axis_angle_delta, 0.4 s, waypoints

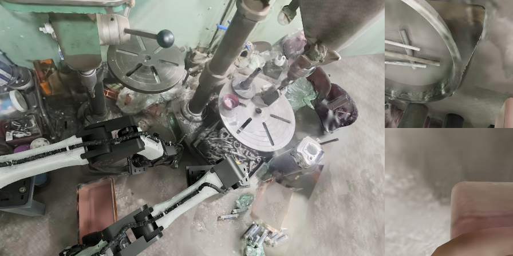R -138 72 44, 33 -9 -94, 93 18 31, 4. L 140 -43 129, 18 38 -91, -96 -12 -24, 35. Camera -127 -9 1100, 38 -30 -88, -12 -95 27

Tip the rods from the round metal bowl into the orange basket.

right position: -0.7 2.9 1.1; rotation: 0.95 -0.09 0.30 6.4; gripper: 0.0
left position: -0.6 0.9 -0.3; rotation: 0.77 0.63 -0.12 2.3; gripper: 3.4
